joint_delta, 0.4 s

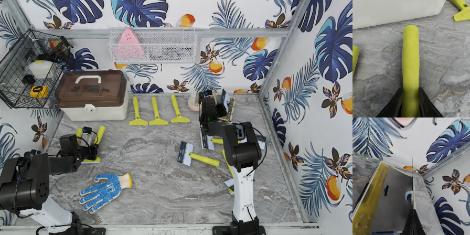R joints 11 127 78 26 44 -28, 577 -309 101, 78 -55 -29, -25 -70 67, 1. L joints 9 95 33 20 15 14, 386 325 24, 74 -13 -66, -18 -98 -1, 23. Camera -128 -61 883, 62 -1 -78, -1 -100 0

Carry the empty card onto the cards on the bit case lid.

R506513488501523485499 L501515487503509503477
